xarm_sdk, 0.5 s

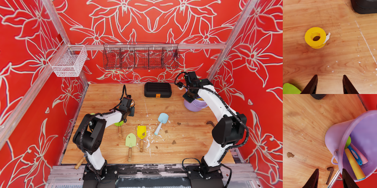R 412 -273 209, 38 -23 -90, 53 -74 41, 41. L 405 152 74, 63 -13 -76, -18 -98 2, 42. Camera -129 63 894, 64 0 -77, -1 -100 0
right.set_servo_cartesian([411.8, -272.9, 209.2, 155.3, -9.0, 40.1])
right.set_gripper_position(381)
left.set_servo_cartesian([404.8, 151.8, 73.6, 178.5, -40.2, -9.2])
left.set_gripper_position(388)

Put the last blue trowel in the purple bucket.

right.set_servo_cartesian([377.7, -217.3, 190.0, 154.3, -22.9, 23.9])
right.set_gripper_position(387)
left.set_servo_cartesian([404.9, 151.8, 73.5, 178.3, -40.2, -9.1])
